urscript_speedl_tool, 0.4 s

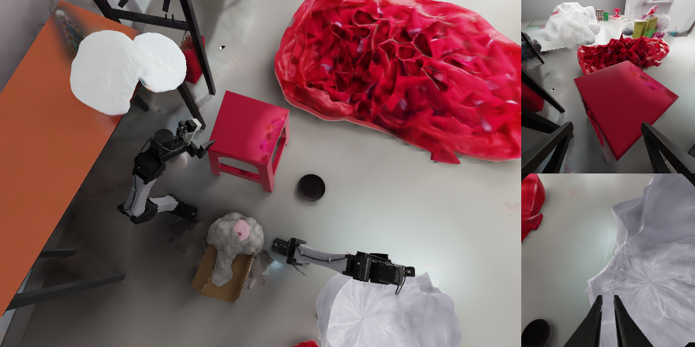R 476 1135 -86, 67 74 -3, -5 0 -100, 17. L -208 1021 405, 71 39 59, 64 0 -77, 92. Camera 1514, 0 97 24, 100 0 0

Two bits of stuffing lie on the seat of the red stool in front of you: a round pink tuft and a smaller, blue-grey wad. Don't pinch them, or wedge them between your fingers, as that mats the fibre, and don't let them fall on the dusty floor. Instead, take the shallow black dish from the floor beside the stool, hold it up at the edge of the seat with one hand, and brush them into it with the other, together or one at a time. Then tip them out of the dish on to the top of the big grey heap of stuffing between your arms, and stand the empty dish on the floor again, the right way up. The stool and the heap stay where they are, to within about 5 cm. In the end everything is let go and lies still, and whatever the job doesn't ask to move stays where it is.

speedl(in_tool([-0.014, -0.019, -0.012, 0.05, 0.01, -0.04]), a=5) # right
rq_move(211) # right
speedl(in_tool([0.000, 0.000, 0.000, 0.00, 0.00, 0.00]), a=5) # left
rq_move(1) # left
